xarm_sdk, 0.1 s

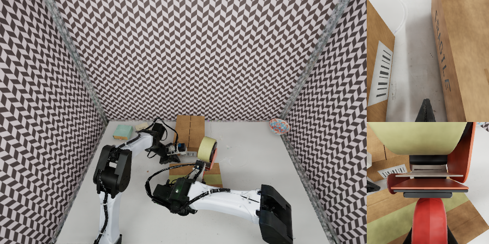R 245 -17 169, 75 -32 -58, -40 -92 0, 27. L 399 79 66, -5 -67 -74, -100 8 -1, 0. Camera -91 28 856, 70 3 -72, 2 -100 -1
right.set_servo_cartesian([245.4, -16.8, 168.6, 179.9, -54.8, -23.2])
right.set_gripper_position(240)
left.set_servo_cartesian([399.3, 78.6, 65.6, -179.4, -41.8, -95.0])
left.set_gripper_position(0)

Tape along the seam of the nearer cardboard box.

right.set_servo_cartesian([246.1, -16.2, 167.4, 179.9, -54.7, -23.4])
right.set_gripper_position(0)
left.set_gripper_position(5)
